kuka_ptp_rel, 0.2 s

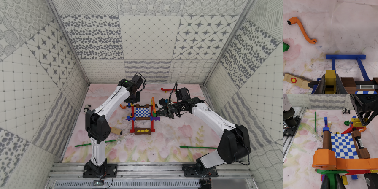R joints 21 87 70 -42 -54 -55, 281 -52 210, 0 86 -51, 100 2 2, 14. L joints -31 113 113 -74 -12 -31, 393 118 194, 34 1 -94, 3 -100 -1, 16. Camera -118 57 881, 64 -1 -77, 0 -100 0

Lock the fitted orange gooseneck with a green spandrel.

R: PTP_REL {A1 -0.55, A2 1.86, A3 1.98, A4 -0.71, A5 -0.26, A6 -0.74}
R: GRIP(0.0)
L: GRIP(0.0)
